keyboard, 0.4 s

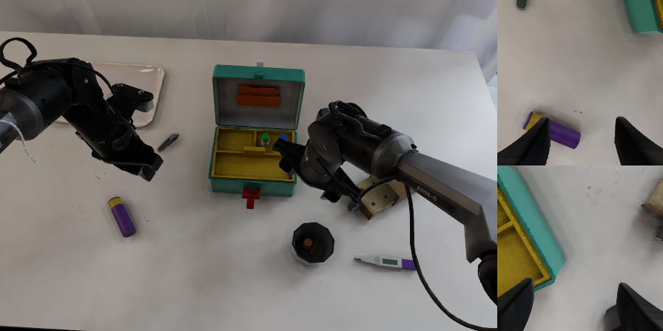R 116 601 311, -1 99 17, 81 11 -57, 66. L -196 561 318, 16 99 0, 88 -14 -46, 49. Camera 693, 0 87 50, 100 -1 0

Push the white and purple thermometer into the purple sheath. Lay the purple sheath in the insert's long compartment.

R> d34 f5 s22 k3 e10 j3 x1 L> a3 f6 s7 i1 e10 j2
